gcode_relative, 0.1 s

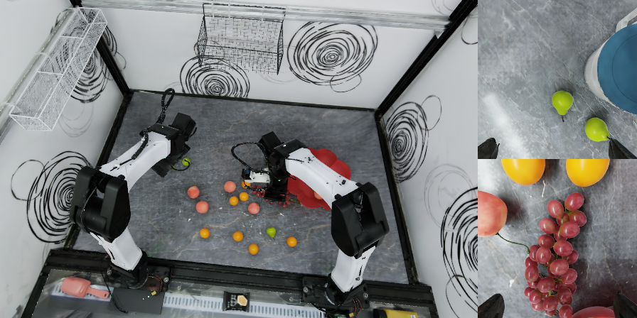R 307 -103 76, 0 2 -100, 100 -7 0, 88. L 364 276 106, 21 37 -91, 86 -51 0, 90. Camera -38 4 896, 48 3 -88, 9 -100 2

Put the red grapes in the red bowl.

T1 G91 G1 X1.1 Y0.5 Z0.0 A0.0 B0.0 C0.0 S87.9
T2 G91 G1 X0.0 Y0.0 Z0.0 A0.0 B0.0 C0.0 S91.0
